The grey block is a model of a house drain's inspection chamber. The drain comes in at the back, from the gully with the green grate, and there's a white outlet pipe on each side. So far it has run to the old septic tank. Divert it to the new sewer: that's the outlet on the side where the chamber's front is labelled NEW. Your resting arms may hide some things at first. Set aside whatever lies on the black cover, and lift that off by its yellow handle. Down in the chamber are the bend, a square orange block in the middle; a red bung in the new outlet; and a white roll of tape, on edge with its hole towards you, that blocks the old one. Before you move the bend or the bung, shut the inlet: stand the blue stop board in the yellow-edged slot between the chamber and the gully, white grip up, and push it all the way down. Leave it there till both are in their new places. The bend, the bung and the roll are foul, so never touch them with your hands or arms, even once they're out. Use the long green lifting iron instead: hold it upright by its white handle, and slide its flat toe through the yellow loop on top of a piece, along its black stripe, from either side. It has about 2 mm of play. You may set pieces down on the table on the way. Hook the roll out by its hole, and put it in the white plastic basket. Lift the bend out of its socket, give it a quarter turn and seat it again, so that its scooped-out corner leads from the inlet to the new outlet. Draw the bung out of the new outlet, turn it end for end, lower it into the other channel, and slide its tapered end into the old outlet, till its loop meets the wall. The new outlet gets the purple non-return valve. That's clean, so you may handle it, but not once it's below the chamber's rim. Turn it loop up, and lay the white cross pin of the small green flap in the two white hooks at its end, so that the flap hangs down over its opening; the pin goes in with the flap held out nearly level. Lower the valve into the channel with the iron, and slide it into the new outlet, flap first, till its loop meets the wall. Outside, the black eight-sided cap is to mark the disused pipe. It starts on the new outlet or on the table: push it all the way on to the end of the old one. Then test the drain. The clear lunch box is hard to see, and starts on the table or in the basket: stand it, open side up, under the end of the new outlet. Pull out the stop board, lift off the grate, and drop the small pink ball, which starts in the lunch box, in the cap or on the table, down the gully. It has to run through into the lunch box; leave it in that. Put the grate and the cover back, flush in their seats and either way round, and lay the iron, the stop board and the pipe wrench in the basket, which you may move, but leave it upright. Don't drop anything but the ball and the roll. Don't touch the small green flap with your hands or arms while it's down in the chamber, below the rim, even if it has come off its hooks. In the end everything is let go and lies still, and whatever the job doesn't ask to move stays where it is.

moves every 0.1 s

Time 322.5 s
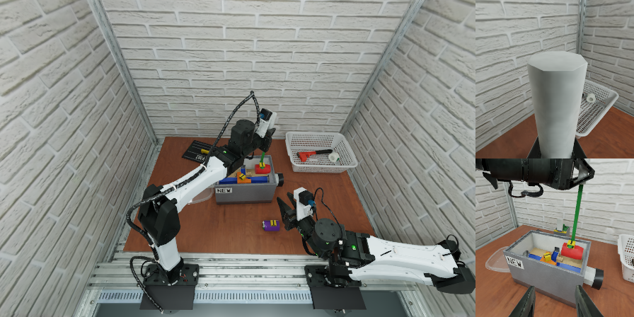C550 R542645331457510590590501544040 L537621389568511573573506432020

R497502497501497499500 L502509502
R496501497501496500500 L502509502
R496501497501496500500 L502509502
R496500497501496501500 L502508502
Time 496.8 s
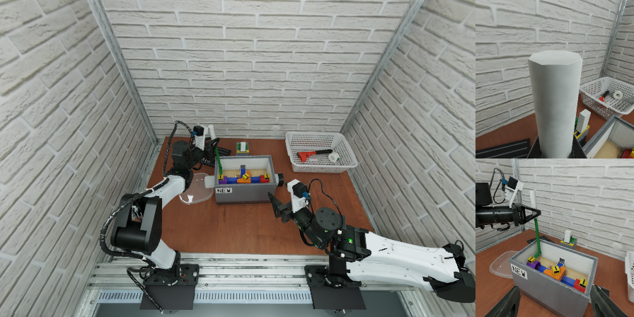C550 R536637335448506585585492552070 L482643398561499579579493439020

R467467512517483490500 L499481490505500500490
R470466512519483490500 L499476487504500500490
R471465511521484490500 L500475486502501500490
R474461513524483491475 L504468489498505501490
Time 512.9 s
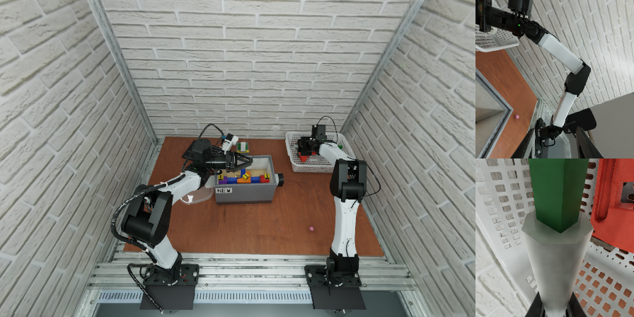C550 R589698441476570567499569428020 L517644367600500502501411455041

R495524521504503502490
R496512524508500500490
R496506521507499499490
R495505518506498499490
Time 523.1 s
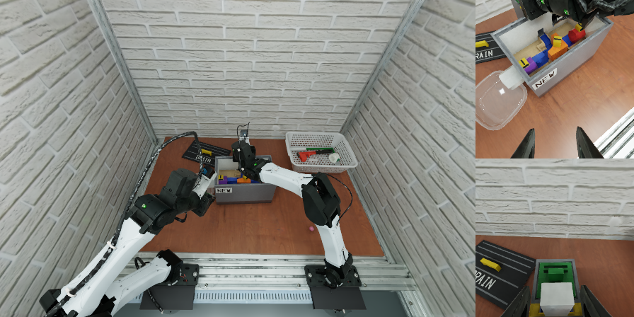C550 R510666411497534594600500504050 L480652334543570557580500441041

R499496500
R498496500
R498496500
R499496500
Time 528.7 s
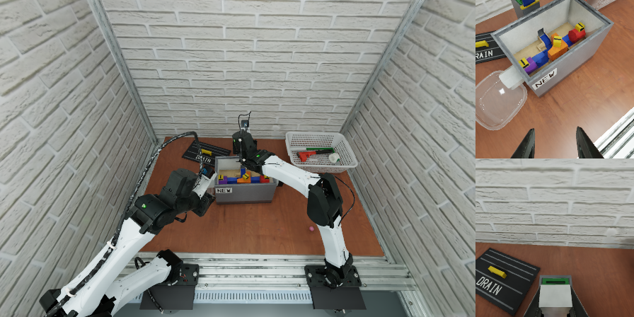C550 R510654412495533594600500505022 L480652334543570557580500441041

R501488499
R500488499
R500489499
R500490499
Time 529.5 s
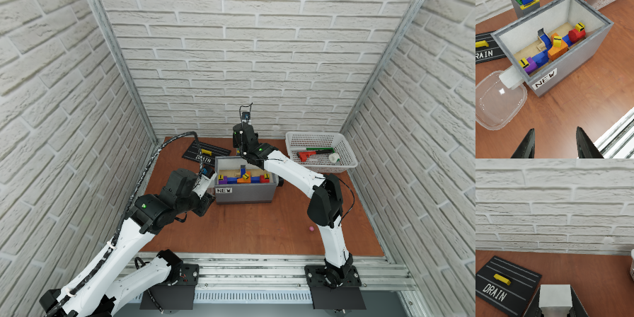C550 R511643412495531595600501505022 L480652334543570557580500441041

R500497499
R500500499497500498500
R500503499497500498500
R499506499496500498500
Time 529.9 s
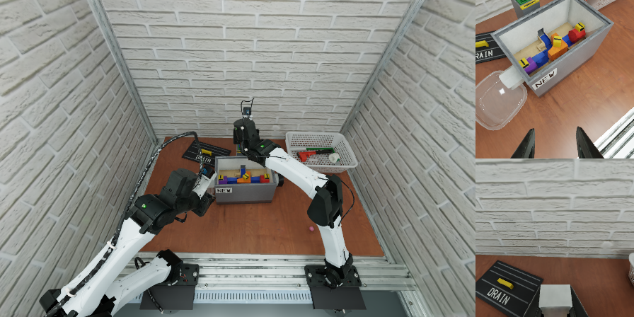C550 R511638412495530595600502505022 L480652334543570557580500441041

R499511500496500497500
R498514500496500497500
R498518501496500497500
R498520501496500497500
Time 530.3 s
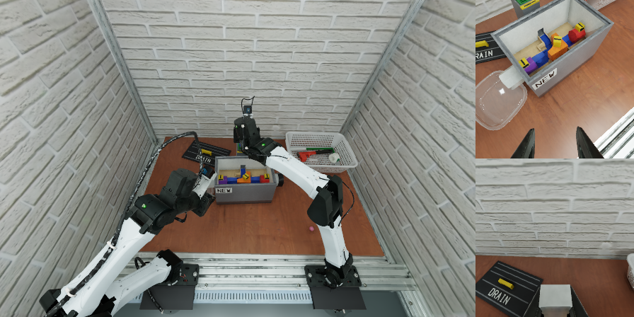C550 R511636412495530595600502505022 L480652334543570557580500441041

R497519501496500497500
R497519501496500497500
R497518501496500498500
R497516502497500498500
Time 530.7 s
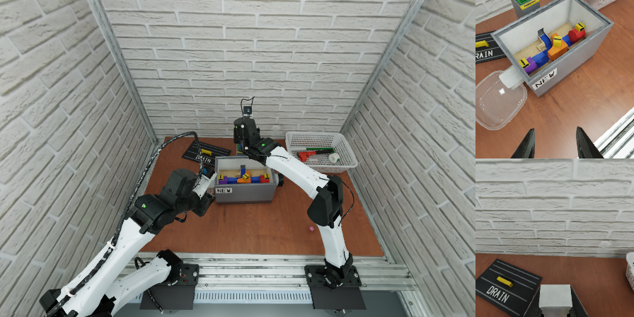C550 R511637411495531595600502505022 L480652334543570557580500441041

R497515502
R497513502
R497511501
R498507501
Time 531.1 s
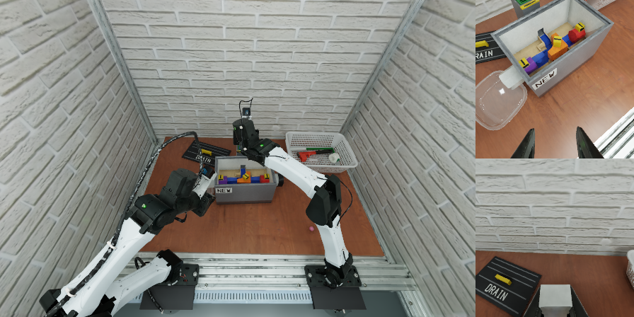C550 R511640412496533594600500505022 L480652334543570557580500441041

R499504500
hold
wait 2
R503496500499500498490
R506490500499499496490
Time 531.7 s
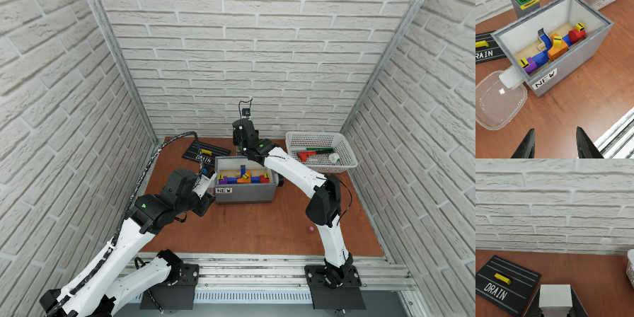C550 R511641412496534594600500505022 L480652334543570557580500441041

R526488497496497487490
R546484495494496480490
R555488495492494475490
R559485495492494474490
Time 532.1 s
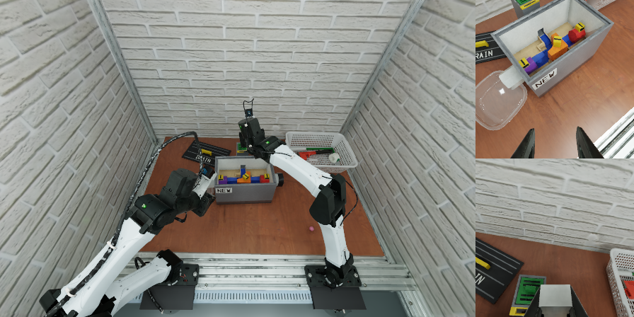C550 R521643412500542591598482508022 L480652334543570557580500441041

R553487494492493475490
R547495493490491474490
R544503492488490474490
R543505493488490475490
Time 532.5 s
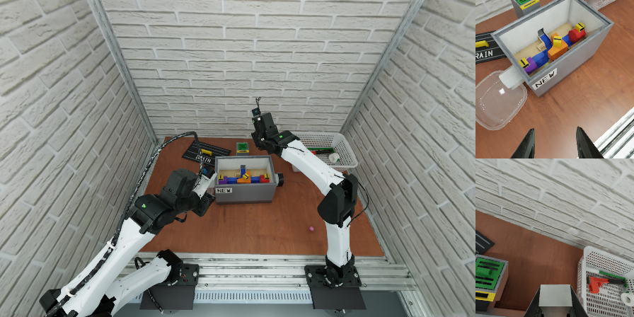C550 R535645412506551586590460517022 L480652334543570557580500441041

R544504492488489476490
R544503492488488476490
R544504493487487477490
R543506494486487477490
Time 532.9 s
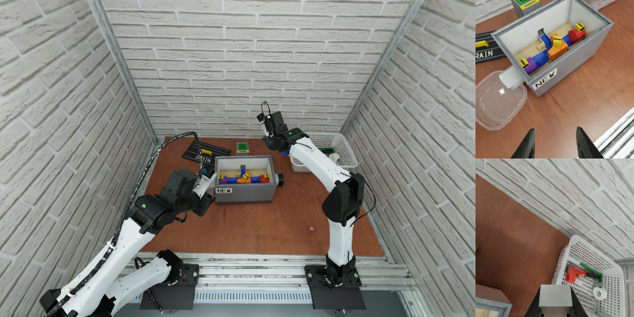C550 R547651413511561579577444532022 L480652334543570557580500441041

R539511497486486478490
R536515500485486479490
R535515501485485480490
R535517502484485481490
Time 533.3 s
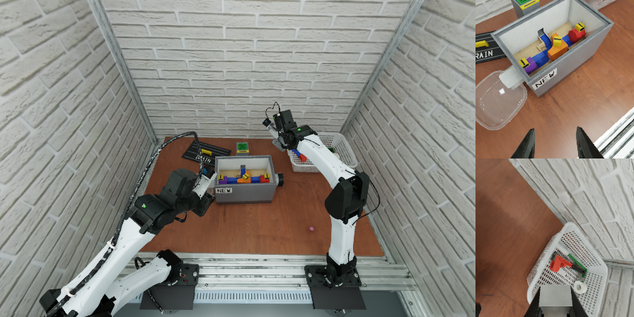C550 R559656413516569571561437548022 L480652334543570557580500441041

R535519504484484481490
R535519506484483482490
R534519506484482483490
R534517507485482485490
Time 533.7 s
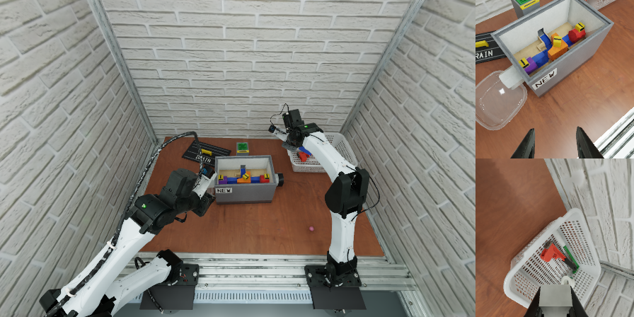C550 R571664416519576562543437564022 L480652334543570557580500441041

R532517508486482486490
R531517508486482487490
R531518510487482488490
R531519511487482489490
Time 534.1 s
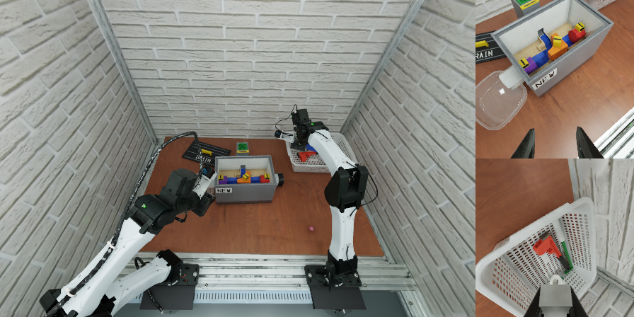C550 R581670420520581555526441577022 L480652334543570557580500441041

R532520511488482489490
R533520512488481490490
R531518512489481491490
R530517513490482492490
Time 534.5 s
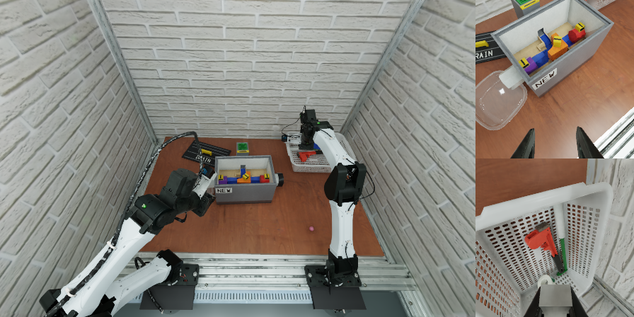C550 R592677426520584550509447585022 L480652334543570557580500441041

R530518513491482492490
R531519513492482492490
R532520513492482492490
R533520513493482493490
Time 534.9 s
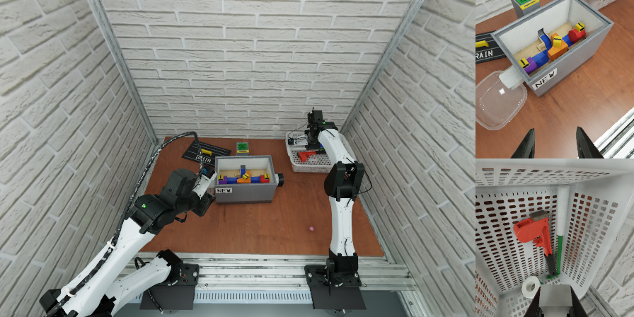C550 R602684431520586548494452588022 L480652334543570557580500441041

R532518514495483493490
R531517514496483494490
R528518517499484494490
R526520520501486494490
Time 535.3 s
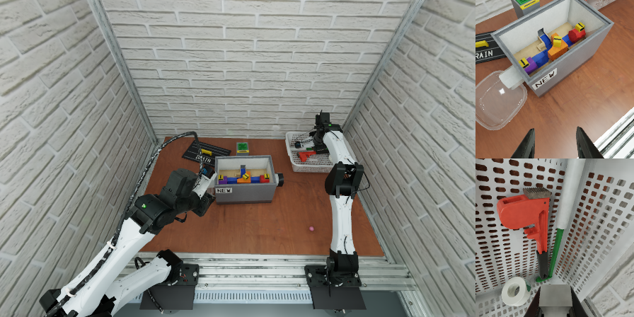C550 R612691437519586548480455587022 L480652334543570557580500441041

R518532514499489496490
R511541510498492498490
R505537507498494499490
R503532504499496500490
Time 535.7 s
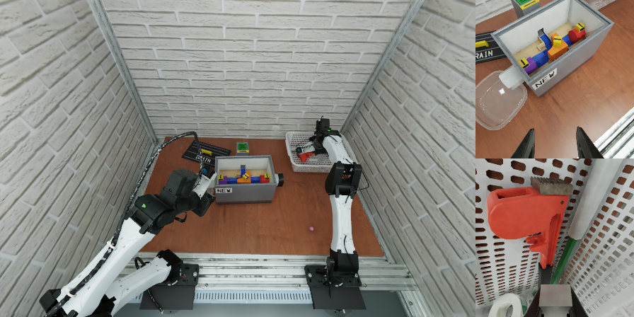C550 R615702439518586548474458587022 L480652334543570557580500441041

R503522504500497500490
R504516503
R504509502500498500490
R504510500
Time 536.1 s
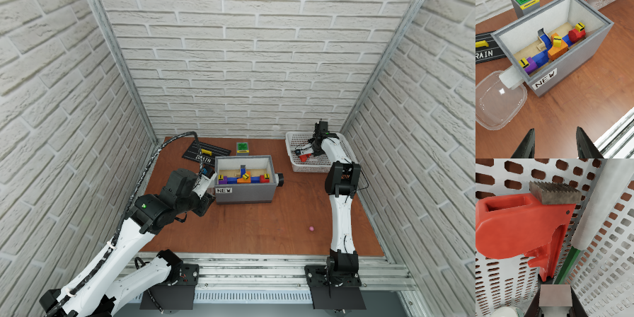C550 R615705441518585549473456586022 L480652334543570557580500441041

R504511497497498500490
R504511496496498501490
R504510496496498501490
R504506496497498501490
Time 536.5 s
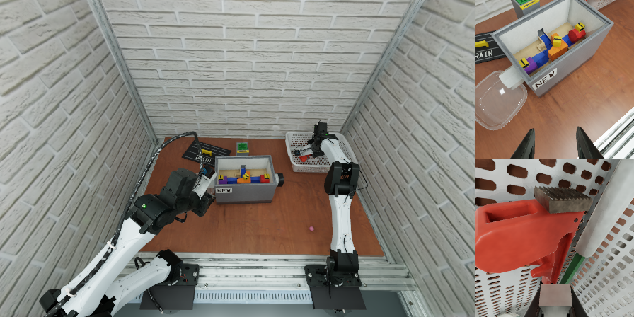C550 R615708441517586548473457586022 L480652334543570557580500441041

R504501496
R504499497
R502498498
R500498499
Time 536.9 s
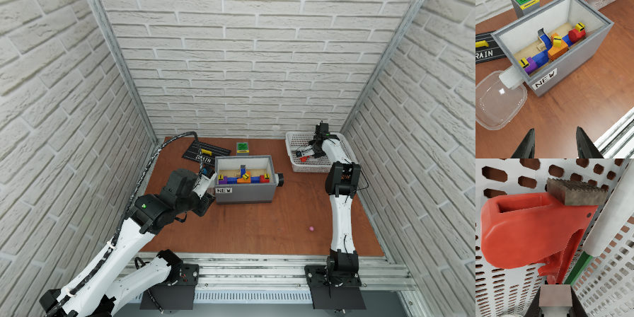C550 R617709440516587547472458587022 L480652334543570557580500441041

R498497500
hold
hold
hold
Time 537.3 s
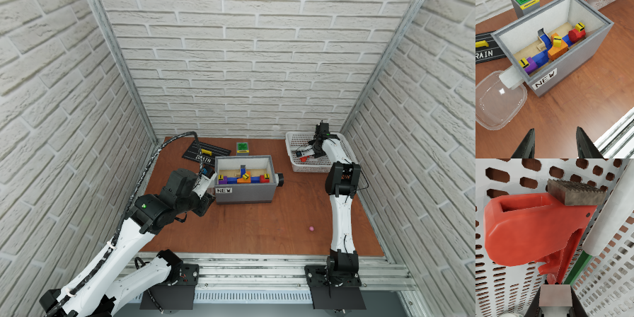C550 R617709440516587547472459587022 L480652334543570557580500441041

hold
R499499501501500499519
R500499501501500500519
R501499501501501500514
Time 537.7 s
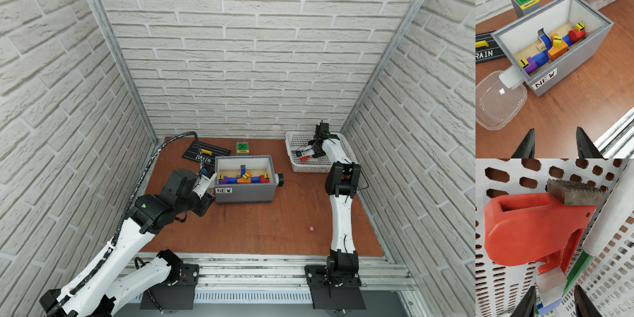C550 R617708440516587547472459587039 L480652334543570557580500441041

hold
hold
hold
R499473498502500499500
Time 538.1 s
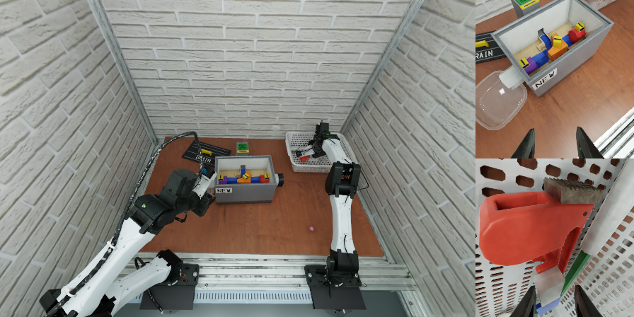C550 R617708440516587547472458586039 L480652334543570557580500441041

R498446495504500499500
R495432490504500499500
R494418487505500500500
R492430479502501501500
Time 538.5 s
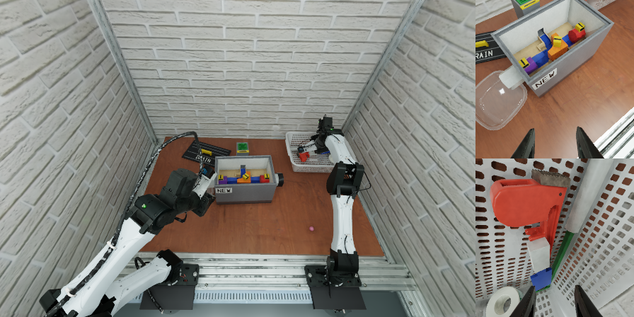C550 R616695439516585550472456585039 L480652334543570557580500441041

R491451470497501503500
R490470462493501505500
R490481458491501507500
R489483457492502508500
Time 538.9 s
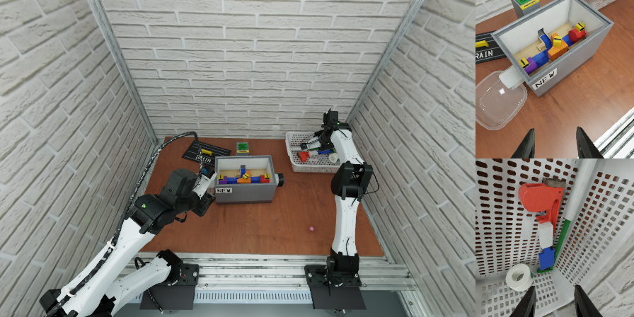C550 R614685429514588546473459587039 L480652334543570557580500441041

R490478458494502508500
R489476459495502508500
R488477460496502508500
R487482459495502508500
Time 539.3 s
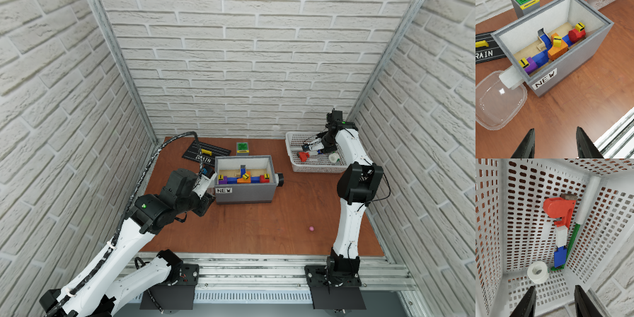C550 R611679418509590542476461589039 L480652334543570557580500441041

R488487458494502508500
R488490457494502508500
R487491455493502508500
R487493453493502508500
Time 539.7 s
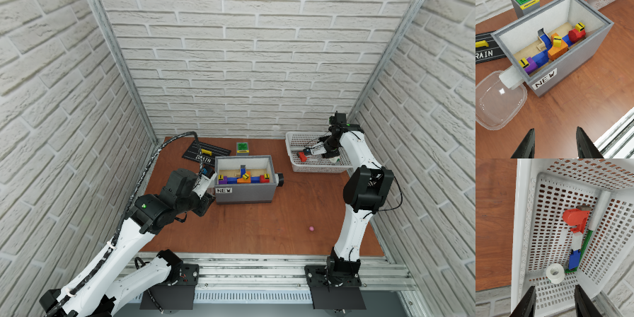C550 R608676406504593537479465591039 L480652334543570557580500441041

R487493454493503509500
R487496454493503509500
R488498456493503508500
R488502454492503508500
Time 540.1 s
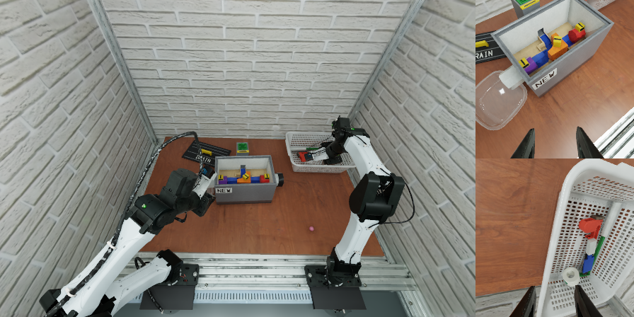C550 R605675394500595532483468593039 L480652334543570557580500441041

R488504453492503508500
R488505452491503509500
R487506452491503509500
R488507454492503508500
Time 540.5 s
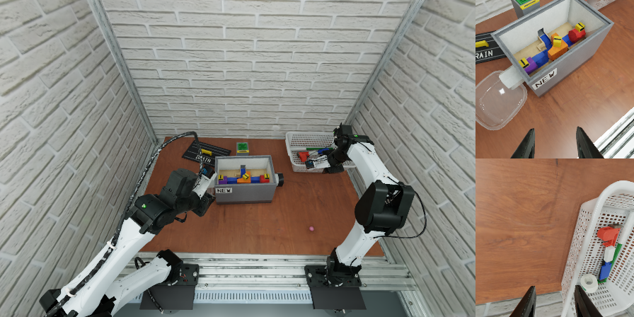C550 R602676381495596527486473595039 L480652334543570557580500441041

R488509455491503508500
R488510455491503508500
R487512454491504508500
R487515452490504508500
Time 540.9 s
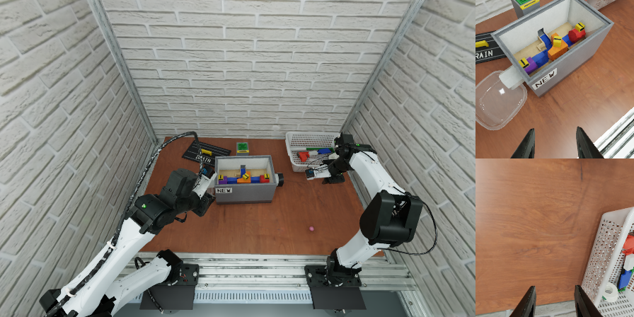C550 R599679369491597521489478597039 L480652334543570557580500441041

R487514454491504508500
R487514458492504508500
R487515459492504508500
R487517460492504508500
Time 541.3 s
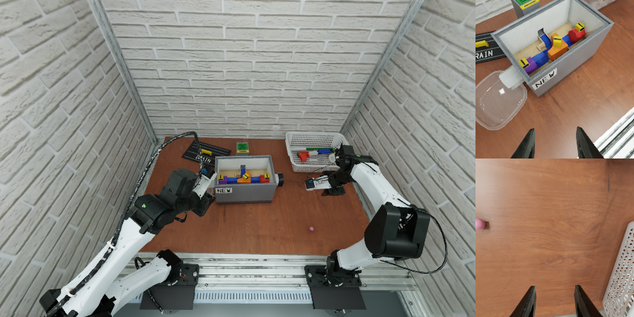C550 R596684357486598516492483598039 L480652334543570557580500441041

R487518460493504508500
R487519461493504508500
R488518462492504508500
R487520460491504508500
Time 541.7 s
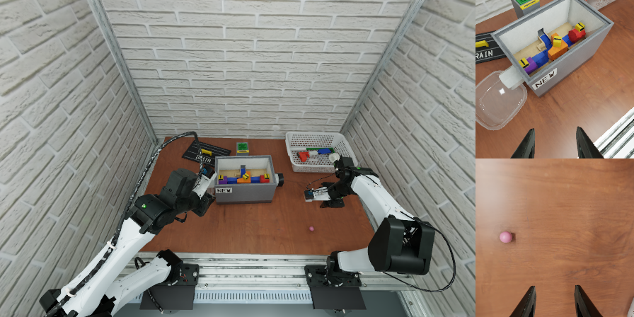C550 R593690346482598512495487599039 L480652334543570557580500441041

R486523456490504509500
R486524456489504508500
R487522461489504508500
R489518471491503507500
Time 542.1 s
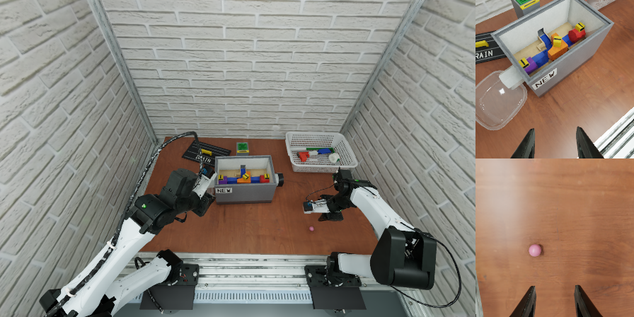C550 R591697335478597505497494600039 L480652334543570557580500441041

R491515476491503506500
R493509483493502505500
R494504488494502504500
R495502490495502504500
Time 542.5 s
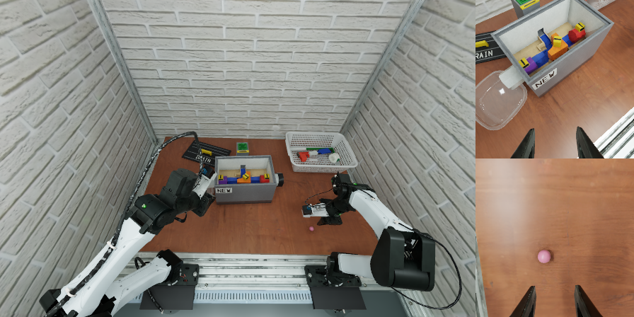C550 R590699332477597503498497600039 L480652334543570557580500441041

R495502489495502504500
R495502489495502504500
R495502489494502504500
R495501490495502503500
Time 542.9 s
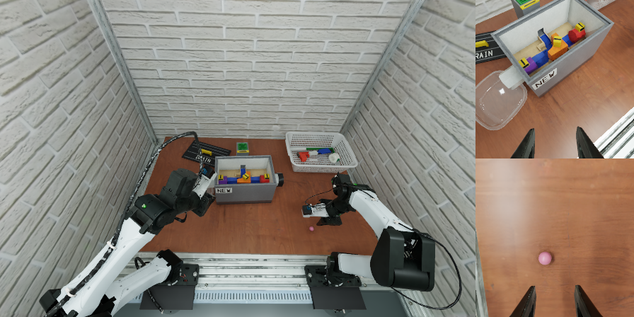C550 R590700332475597502499497600039 L480652334543570557580500441041

R496501491495501502500
R498501492496501502500
R499501494
R500501497
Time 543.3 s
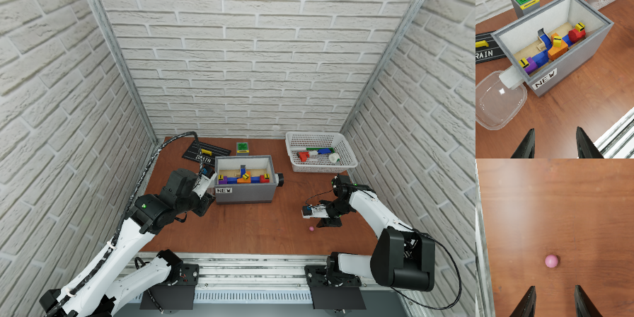C550 R589700330473596500500501600039 L480652334543570557580500441041

hold
hold
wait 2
R500508499499499500500
R499515497498499500500
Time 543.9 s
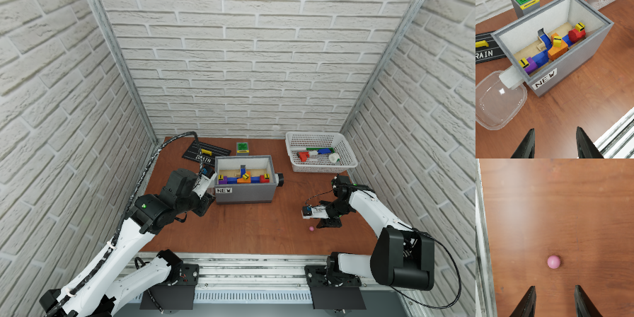C550 R589701329473596497500503600039 L480652334543570557580500441041

R498525496
R498529499
R498527504503499499500
R499524509505499499500
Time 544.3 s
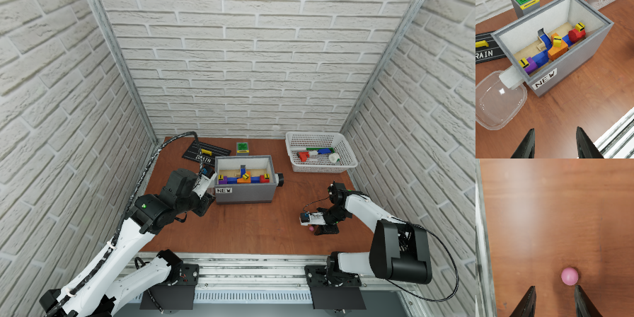C550 R588710325472596492500508600039 L480652334543570557580500441041

R499521512506500499500
R499521512506500499500
R499516512506500499500
R500513510506500499500
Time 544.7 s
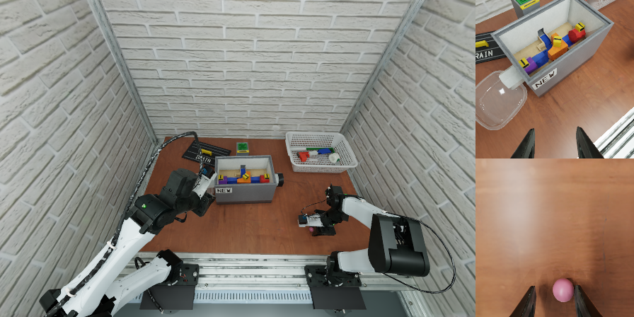C550 R588716326472596495500505600039 L480652334543570557580500441041

R500507509505500499500
R500503510505500499500
R500501509504500499500
R500501507503499499500
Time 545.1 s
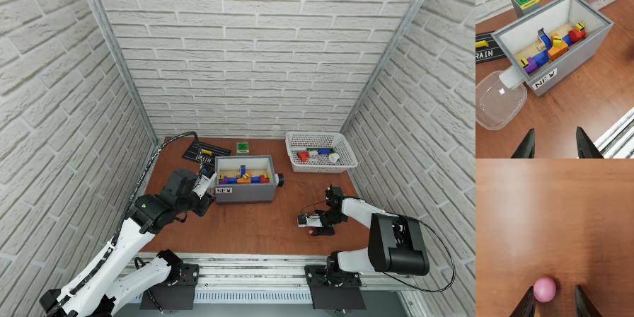C550 R588717327473596497501503600039 L480652334543570557580500441041

R500501505
R500501505
R500500504
R500500503
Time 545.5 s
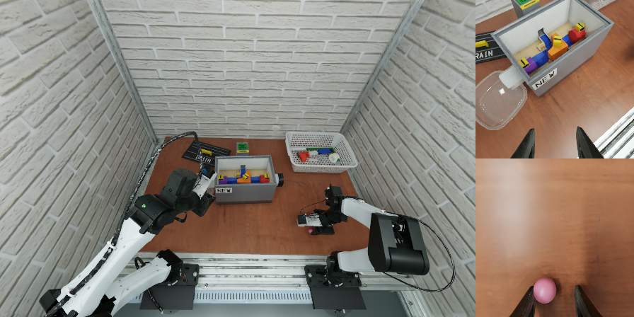C550 R588717328473596499500501600039 L480652334543570557580500441041

hold
hold
hold
hold
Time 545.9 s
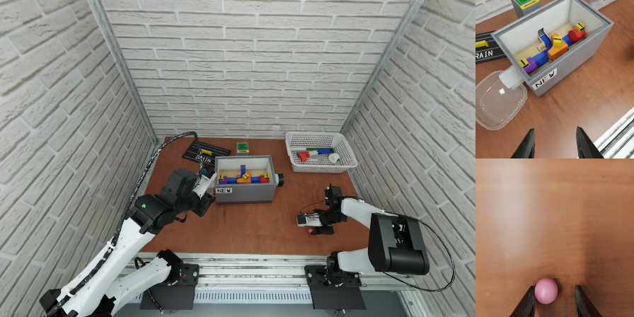C550 R588717328473596499500501600039 L480652334543570557580500441041

R501500500500501499474
R501500500500501499474
R501500500500500499485
R501500500500500499494
